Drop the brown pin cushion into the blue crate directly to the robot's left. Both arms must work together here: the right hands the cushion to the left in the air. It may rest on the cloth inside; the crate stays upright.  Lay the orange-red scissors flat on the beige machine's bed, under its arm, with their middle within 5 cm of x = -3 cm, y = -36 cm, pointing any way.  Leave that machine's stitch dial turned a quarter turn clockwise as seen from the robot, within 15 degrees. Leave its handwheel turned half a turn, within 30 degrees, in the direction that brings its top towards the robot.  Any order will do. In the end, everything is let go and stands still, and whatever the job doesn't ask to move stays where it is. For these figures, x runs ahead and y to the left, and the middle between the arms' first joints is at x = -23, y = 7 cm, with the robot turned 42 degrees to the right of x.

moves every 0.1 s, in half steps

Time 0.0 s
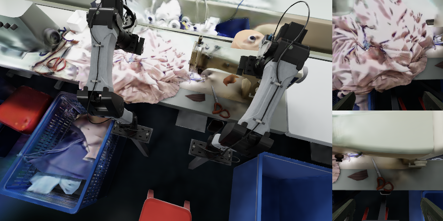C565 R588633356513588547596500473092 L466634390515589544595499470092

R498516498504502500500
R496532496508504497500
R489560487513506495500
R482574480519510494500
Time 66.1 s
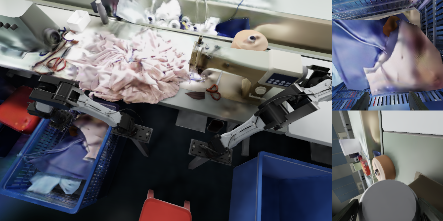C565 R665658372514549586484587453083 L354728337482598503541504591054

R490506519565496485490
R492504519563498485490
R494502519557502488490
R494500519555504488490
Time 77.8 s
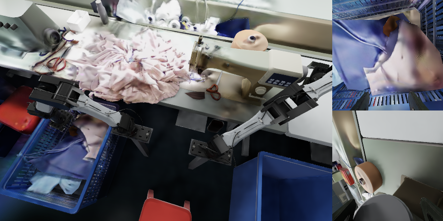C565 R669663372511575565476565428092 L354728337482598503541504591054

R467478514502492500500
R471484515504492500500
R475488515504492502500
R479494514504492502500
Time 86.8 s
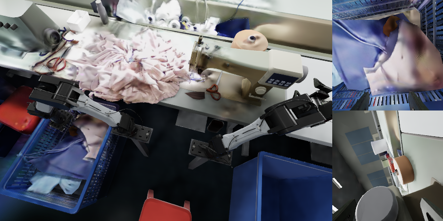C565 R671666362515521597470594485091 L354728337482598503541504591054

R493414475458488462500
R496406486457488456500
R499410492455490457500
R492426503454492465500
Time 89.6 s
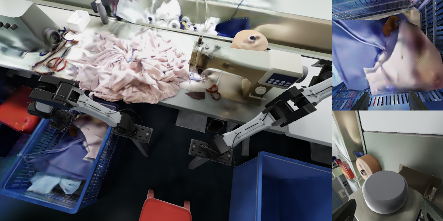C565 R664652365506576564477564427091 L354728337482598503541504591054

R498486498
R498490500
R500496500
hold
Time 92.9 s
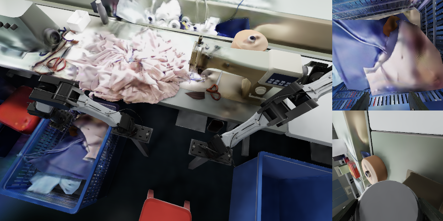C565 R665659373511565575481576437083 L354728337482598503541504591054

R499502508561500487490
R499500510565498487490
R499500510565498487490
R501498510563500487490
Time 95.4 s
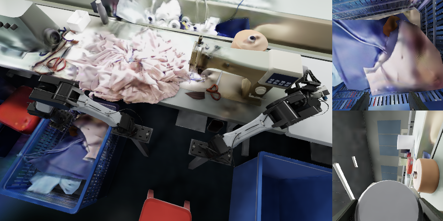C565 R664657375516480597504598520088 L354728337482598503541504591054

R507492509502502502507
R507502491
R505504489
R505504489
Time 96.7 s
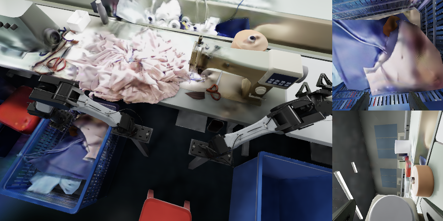C565 R678658366519485597499599515092 L354728337482598503541504591054

R513514454485494496500
R503508470491494493500
R498504478493494491500
R496500482495496492500
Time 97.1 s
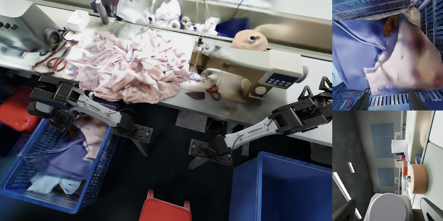C565 R679660363518489598499599512092 L354728337482598503541504591054

R498500482497498494500
R498500482
R500500482
R498500484
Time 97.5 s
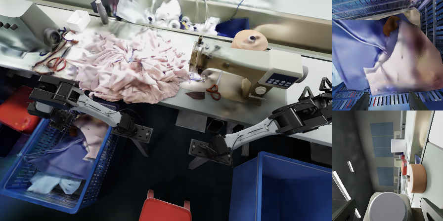C565 R679660362517489598499599511092 L354728337482598503541504591054

R497500490
R496500496
hold
hold
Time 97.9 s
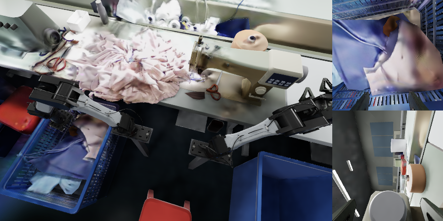C565 R679660361517489598501599511092 L354728337482598503541504591054

hold
hold
hold
hold
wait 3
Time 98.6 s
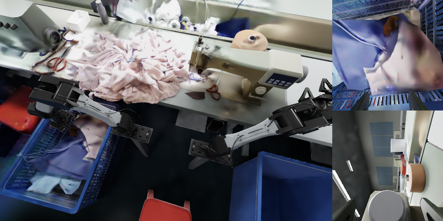C565 R679660361517489598500599511092 L354728337482598503541504591054

hold
R500496500
R500496500
R500496500
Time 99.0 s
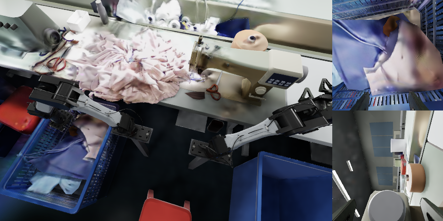C565 R679660361517489598500599511092 L354728337482598503541504591054

R500496500
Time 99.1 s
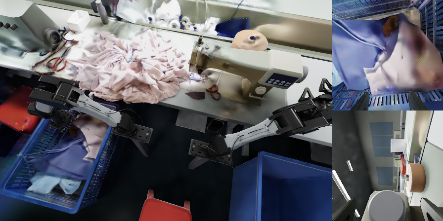C565 R679660361517489598500599511092 L354728337482598503541504591054

done
